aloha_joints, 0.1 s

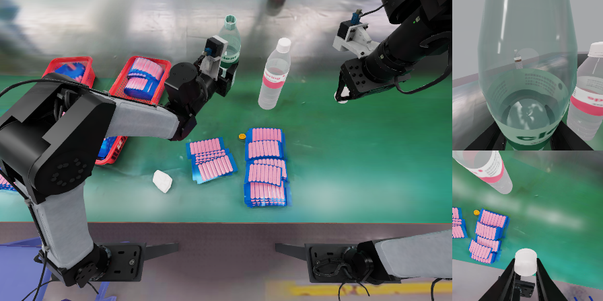R joints 7 98 99 -80 0 -10, 346 -269 215, 20 2 -98, 28 -96 4, 30. L joints -32 126 68 59 -1 9, 509 -4 167, 86 -52 2, -51 -85 -15, 53. Camera 58 -6 553, 41 1 -91, 0 -100 -1
[-0.557, 2.196, 1.179, 1.035, -0.012, 0.149, 0.56, 0.118, 1.703, 1.725, -1.392, 0.007, -0.172, 0.32]

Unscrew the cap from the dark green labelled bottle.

[-0.507, 2.291, 1.335, 0.867, 0.007, 0.056, 0.13, 0.095, 1.728, 1.599, -1.282, 0.011, -0.115, 0.00]
